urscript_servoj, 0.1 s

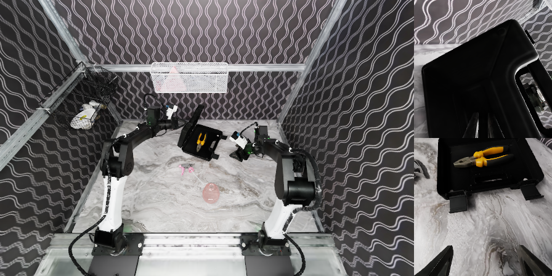R joints -3 108 70 -25 -39 -51, 429 -217 85, 38 61 -70, 85 -53 -1, 75. L joints -9 141 111 2 57 -27, 582 66 147, 34 -90 -26, -52 -41 75, 12. Camera -56 -62 799, 63 0 -78, 0 -100 0
servoj([-0.0445, 1.8842, 1.2200, -0.4421, -0.6809, -0.8870]) # right
rq_move(51) # right
servoj([-0.1630, 2.4539, 1.9374, 0.0265, 0.9975, -0.4731]) # left
rq_move(221) # left

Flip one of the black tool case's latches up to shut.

rq_move(49) # right
servoj([-0.2238, 2.4594, 2.0495, -0.3322, 0.8797, -0.1288]) # left
